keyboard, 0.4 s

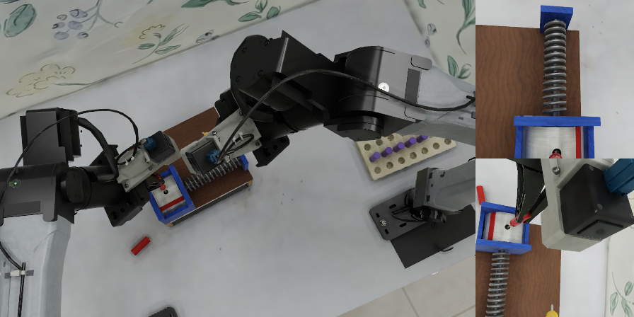R -32 599 176, -68 73 -2, -46 -41 79, 6. L -128 703 130, 57 80 21, 47 -11 -87, 6. Camera 899, 0 97 23, 100 0 0

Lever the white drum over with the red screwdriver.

R> x6 L> a6 f3 w12 k9 q8 l2 x6
